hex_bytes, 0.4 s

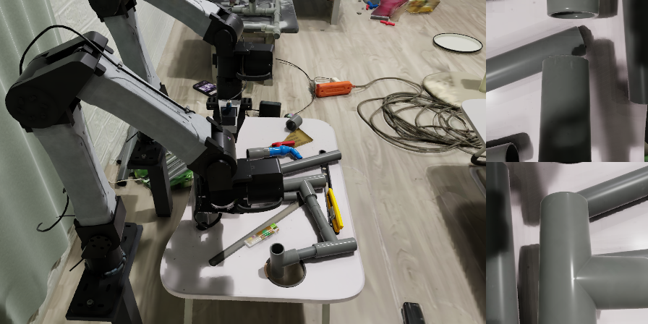R -36 585 590, -1 76 65, 100 2 -1, 33. L -33 559 769, -2 95 -31, -100 -2 0, 27. Camera 653, 0 64 77, 100 0 0

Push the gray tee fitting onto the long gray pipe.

8068047FE800800800FFF800800800800800800FFF
